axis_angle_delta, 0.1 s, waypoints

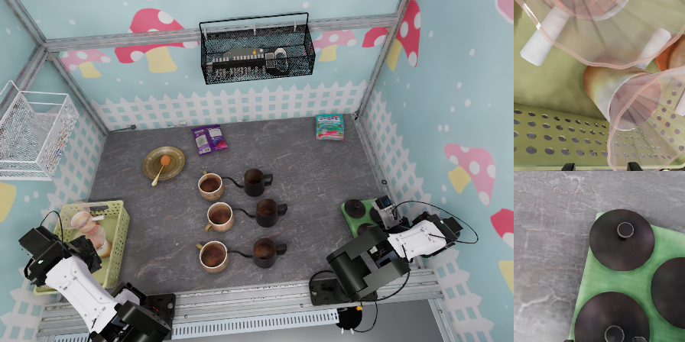R 158 -426 114, 60 22 -77, 35 -94 0, 36. L 141 430 131, 39 20 -90, 79 43 44, 31. Camera -137 -48 933, 55 -3 -84, -8 -100 -2

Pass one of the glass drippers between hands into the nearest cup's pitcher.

right position: -0.1 -0.1 0.0; rotation: 0.08 0.36 -0.93 0.9; gripper: 3.6
left position: 1.5 1.3 -1.9; rotation: 0.75 -0.50 -0.44 1.7
